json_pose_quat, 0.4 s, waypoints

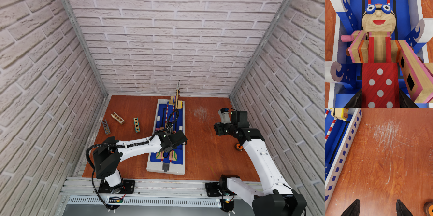R 296 -286 212, 63 11 -77, 17 -99 -1, 47. L 243 15 125, 57 -5 -82, -8 -100 0, 46. Camera -118 50 890, 63 1 -78, 2 -100 1
{"right": {"position": [0.296, -0.286, 0.212], "rotation": [0.031, -0.937, -0.078, -0.339], "gripper": 0.047}, "left": {"position": [0.243, 0.015, 0.125], "rotation": [0.011, 0.954, -0.040, 0.298], "gripper": 0.046}}

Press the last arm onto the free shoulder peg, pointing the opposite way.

{"right": {"position": [0.296, -0.286, 0.213], "rotation": [0.031, -0.937, -0.076, -0.338], "gripper": 0.048}, "left": {"position": [0.229, 0.022, 0.099], "rotation": [-0.011, 0.964, -0.058, 0.258], "gripper": 0.000}}
